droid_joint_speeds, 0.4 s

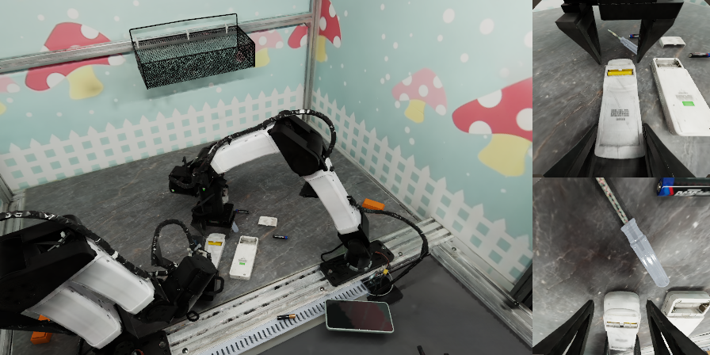R joints 51 121 92 -60 0 85, 247 8 27, -1 0 -100, -56 -83 1, 68. L joints -80 76 7 25 -36 -29, 141 77 13, 68 -46 -56, -57 -82 -1, 52. Camera -416 156 759, 71 -33 -63, -43 -90 -1

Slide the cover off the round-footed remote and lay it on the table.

[0.00, 0.00, 0.00, 0.00, 0.00, 0.00, 0.27, 0.00, 0.00, 0.00, 0.00, 0.00, 0.00, 0.87]
